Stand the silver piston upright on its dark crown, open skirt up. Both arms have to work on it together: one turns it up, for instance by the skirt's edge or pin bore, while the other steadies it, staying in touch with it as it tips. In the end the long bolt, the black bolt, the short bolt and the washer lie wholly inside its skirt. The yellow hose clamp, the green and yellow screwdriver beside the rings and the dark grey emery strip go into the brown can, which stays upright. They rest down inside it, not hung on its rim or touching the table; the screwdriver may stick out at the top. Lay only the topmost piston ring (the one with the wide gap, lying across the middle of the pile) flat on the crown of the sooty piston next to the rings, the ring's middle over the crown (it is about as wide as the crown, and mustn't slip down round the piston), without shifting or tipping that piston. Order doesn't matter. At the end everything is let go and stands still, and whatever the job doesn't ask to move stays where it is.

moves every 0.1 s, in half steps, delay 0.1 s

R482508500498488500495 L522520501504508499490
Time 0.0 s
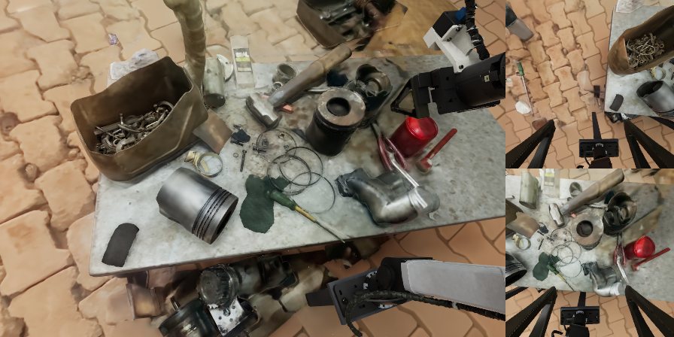C560 R585580335490589544597499525093 L408581286489588546597499525094

R464518498498476500495 L546538504508516500490
R465518499498476500500 L547534502508516500494
R455522499498470502494 L554524507515518499485
R451520500498466502494 L554526514518520500485
R443524498498460502500 L565542512519522498493
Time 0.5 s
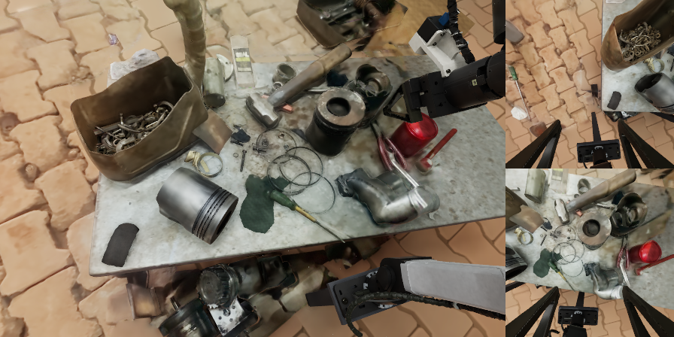C560 R581582335486590542594499535085 L416589285493588547599499517074

R439526497498458502493 L571542513519524496486
R439528499496458501493 L570538517521524496486
R441528500496458501500 L567536520523522497492
R441528500496458501493 L569538521523522497486
R440530495496458501493 L569538521521522496486
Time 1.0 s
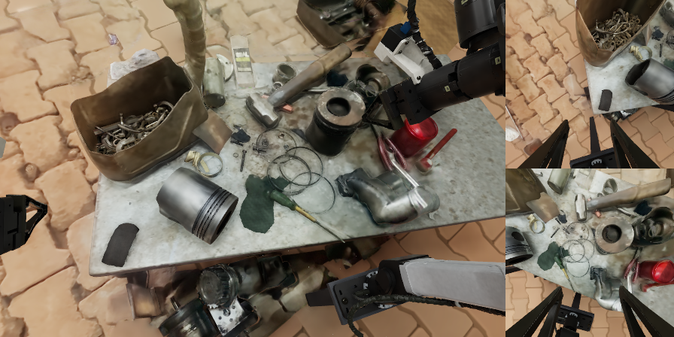C560 R571586335478590537584499553077 L429600285502585552600497500057

R440528495498456502500 L567536520522522494492
R440528495498456502493 L565536522522520494500
R440528495496456501493 L567536520524520495500
R440528493496458501500 L569534521524522495500
R438530493495458503493 L567536522524520495500
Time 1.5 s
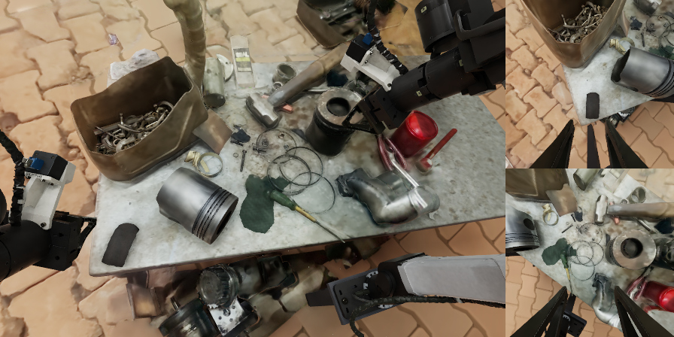C560 R560592335470591528567500574064 L445614286515581557598496480043

R440528491495458503493 L562536525524518495500
R440528491495458503500 L562536525524518495500
R439530491497456505493 L557538529524520495500
R437528491498456508493 L555540532526520495500
R437528489498456508500 L554544534524520495500
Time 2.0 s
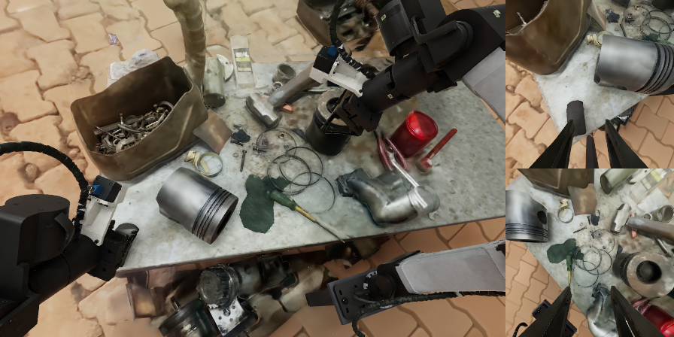C560 R550597336464591519548501588053 L457627287526576560593496464043

R431532487498452510493 L551548537524522495500
R423536488496448509493 L546548542526524493500
R439530487496458509500 L535526538526520493500
R433530486496454509500 L528498532524516493500
R427526487499450512500 L522472529524512493500
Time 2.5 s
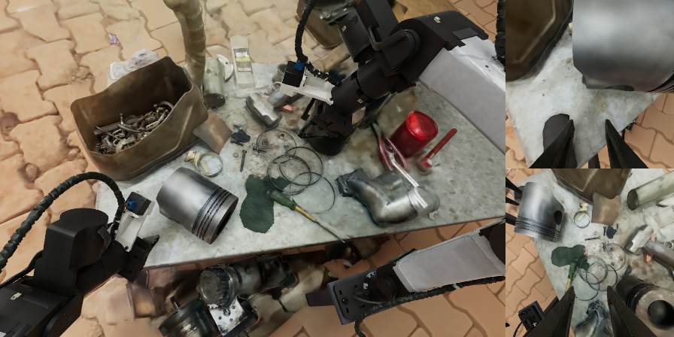C560 R538603335458590508524503597045 L464642289533573559589497454043

R415530486499442514500 L518472522518508494500
R408530489499440514500 L512484511509506496500
R410526489501440516500 L509490506505506497500
R409524487501438516500 L507494504504506499500
R410526483500440520500 L505494503
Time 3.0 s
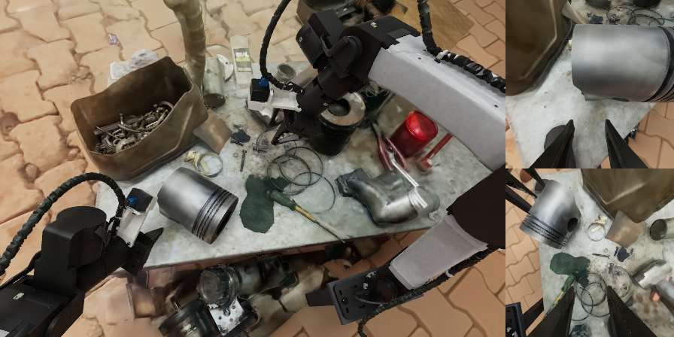C560 R525611335454588494495504600045 L465639292536568564588499452043

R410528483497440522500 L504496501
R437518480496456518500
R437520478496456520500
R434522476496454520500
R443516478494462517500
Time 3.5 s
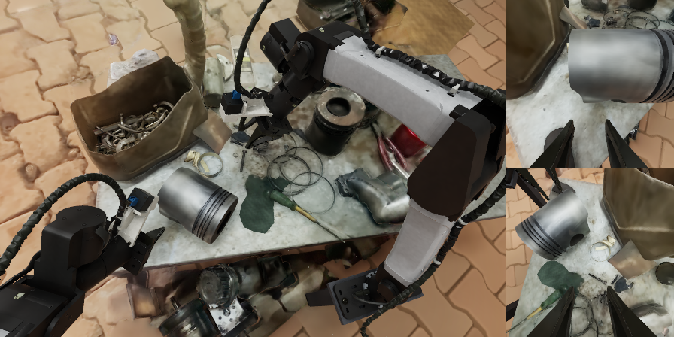C560 R509618336449584480463499593045 L466639292538567564586499450043

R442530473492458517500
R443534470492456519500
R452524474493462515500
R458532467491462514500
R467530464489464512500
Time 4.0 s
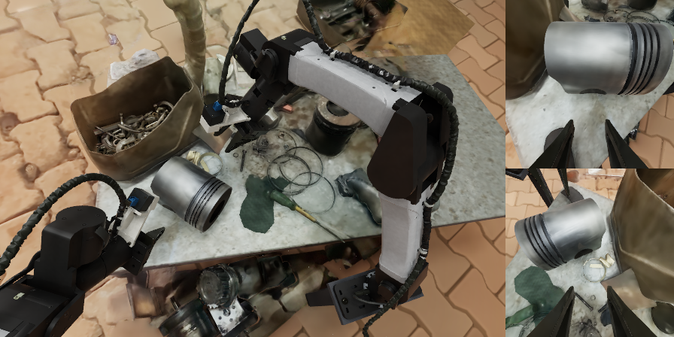C560 R497625336448580470443493582045 L466639292538567564586499450043

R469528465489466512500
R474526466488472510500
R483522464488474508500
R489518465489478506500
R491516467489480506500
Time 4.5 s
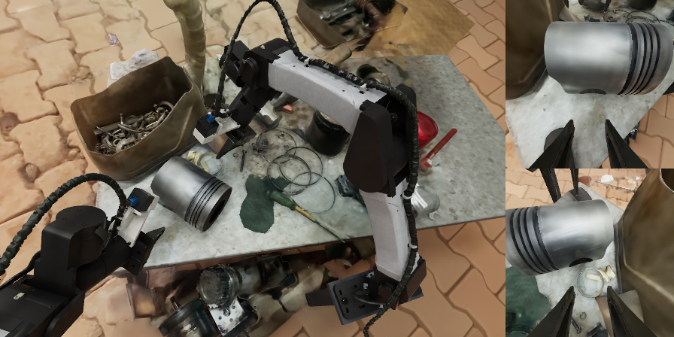C560 R492631335448577462431488571045 L466639292538567564586499450043

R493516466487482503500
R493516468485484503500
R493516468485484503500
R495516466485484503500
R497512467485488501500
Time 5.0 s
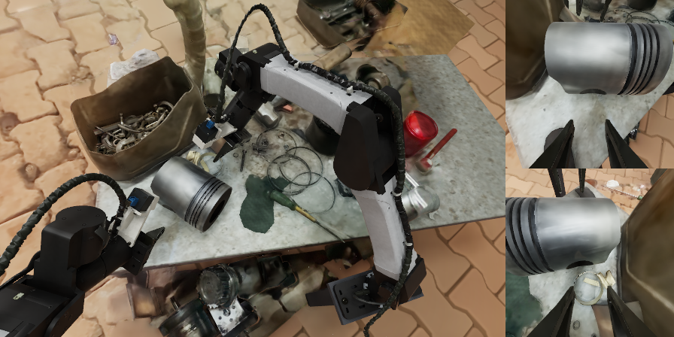C560 R490634334449576459425486565045 L466639292538567564586499450043

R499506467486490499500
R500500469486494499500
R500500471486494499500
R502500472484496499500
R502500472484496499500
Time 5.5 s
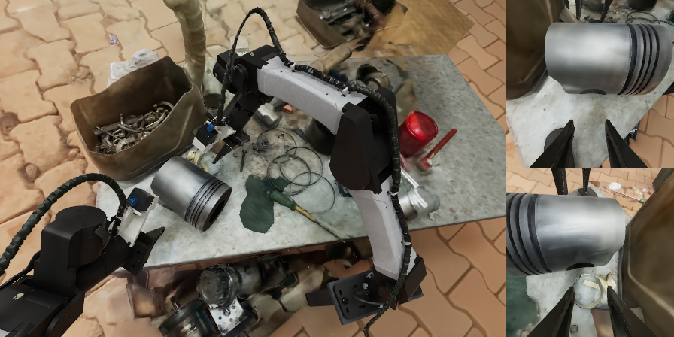C560 R489635333450575457423485562045 L466639292538567564586499450043

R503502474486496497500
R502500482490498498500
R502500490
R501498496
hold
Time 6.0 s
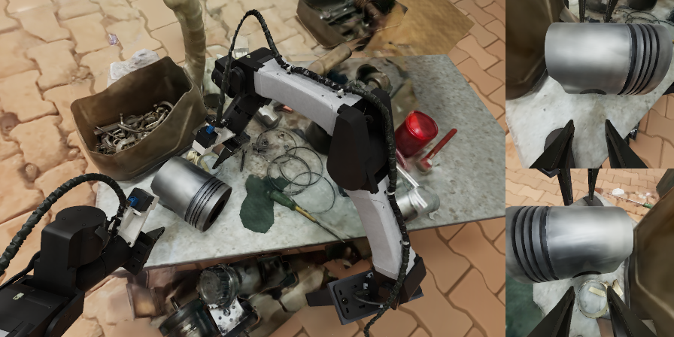C560 R490635330451572451422489562045 L466639292538567564586499450043

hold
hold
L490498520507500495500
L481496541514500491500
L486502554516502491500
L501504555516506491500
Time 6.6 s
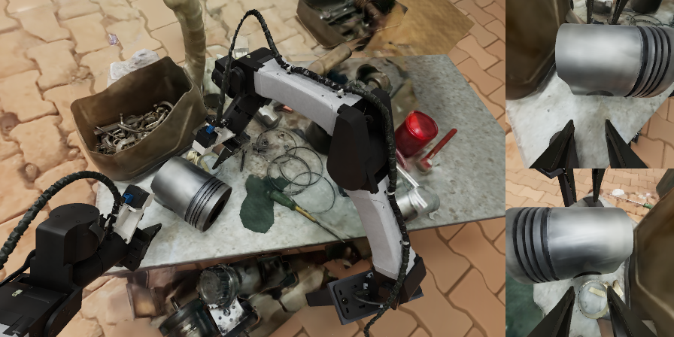C560 R490635330451572451422489562045 L464639295537565566588499452043

L511496543516510493500
L516492540516508493500
L519492537515506495500
L519496535511506496500
L517492528511504498500
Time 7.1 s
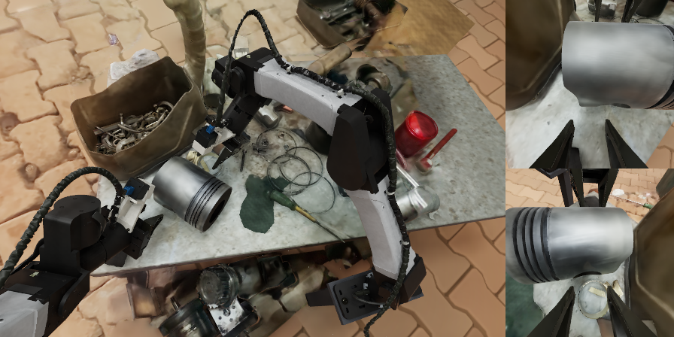C560 R490635330451572451422489562045 L464643301540562567587498451043

L517490528511504498500
L516488530511504498500
L514494532509502498500
L513492533509502498500
L515490536509500498500
